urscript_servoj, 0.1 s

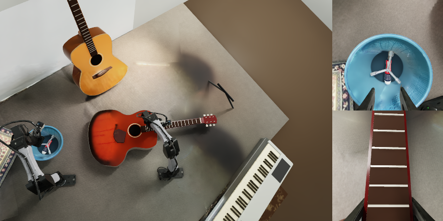R joints 27 120 100 -88 37 116, 350 -330 118, 6 -63 -77, -99 -12 3, 57. L joints 27 82 82 -78 15 47, 269 490 211, 31 -13 -94, -36 -93 1, 34. Camera 7 0 1664, 29 -22 -93, -6 -98 21
servoj([0.4799, 2.1007, 1.7463, -1.5281, 0.6410, 2.0260]) # right
rq_move(97) # right
servoj([0.4739, 1.4298, 1.4321, -1.3542, 0.2625, 0.8195]) # left
rq_move(160) # left

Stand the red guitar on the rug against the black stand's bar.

servoj([0.3829, 2.0155, 1.7377, -1.5649, 0.7533, 1.9411]) # right
rq_move(209) # right
rq_move(157) # left
